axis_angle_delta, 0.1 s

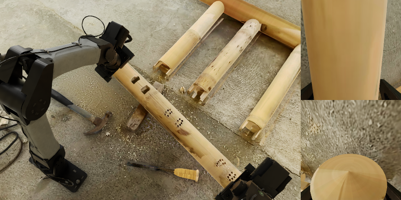R 242 -292 57, 31 -8 -95, -91 27 -32, 92. L 415 271 53, 39 17 -91, 90 -27 33, 92. Camera 42 -105 789, 38 23 -90, 52 -85 0

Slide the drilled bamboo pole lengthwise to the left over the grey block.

right position: 0.0 -0.2 -0.1; rotation: -0.72 -0.06 -0.70 0.4
left position: 0.0 0.0 0.0
